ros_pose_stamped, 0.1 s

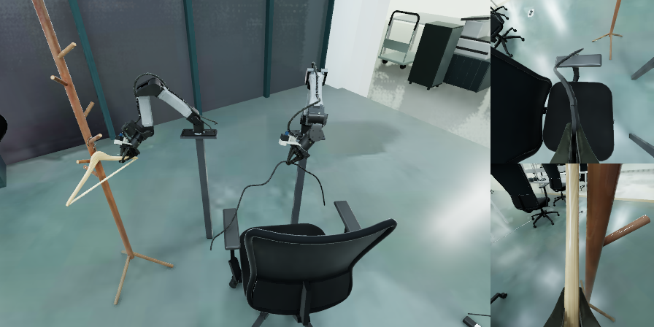R 239 -690 858, 88 -33 -35, -39 -91 -11, 11. L 420 167 989, 31 -63 -71, -95 -22 -22, 6. Camera 1544 5 1779, -81 -2 -58, -3 100 0
right_pose: {position: {x: 0.2388, y: -0.6904, z: 0.8583}, orientation: {x: 0.798, y: -0.196, z: 0.566, w: 0.069}}
right_gripper: {position: 0.0114}
left_pose: {position: {x: 0.4198, y: 0.1668, z: 0.9890}, orientation: {x: 0.698, y: -0.607, z: 0.349, w: 0.149}}
left_gripper: {position: 0.0062}

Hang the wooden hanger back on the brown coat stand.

right_pose: {position: {x: 0.2502, y: -0.6759, z: 0.8803}, orientation: {x: 0.796, y: -0.176, z: 0.575, w: 0.074}}
right_gripper: {position: 0.0000}
left_pose: {position: {x: 0.4105, y: 0.1528, z: 1.0433}, orientation: {x: 0.704, y: -0.586, z: 0.358, w: 0.183}}
left_gripper: {position: 0.0000}
